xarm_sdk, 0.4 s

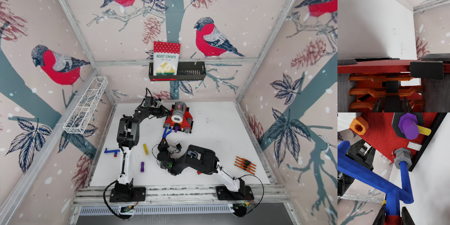R 321 99 69, 100 4 -8, -7 -25 -97, 18. L 520 60 124, 21 -87 -44, -15 -47 87, 22. Camera -124 54 897, 64 1 -77, -1 -100 -2
right.set_servo_cartesian([321.3, 99.3, 68.9, -94.7, -14.1, -86.6])
right.set_gripper_position(165)
left.set_servo_cartesian([519.6, 59.9, 124.1, 117.0, -13.2, 6.6])
left.set_gripper_position(201)

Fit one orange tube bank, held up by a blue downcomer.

right.set_servo_cartesian([333.3, 95.9, 68.9, -94.5, -14.1, -86.4])
right.set_gripper_position(36)
left.set_servo_cartesian([519.6, 59.9, 124.4, 117.0, -13.2, 6.6])
left.set_gripper_position(187)
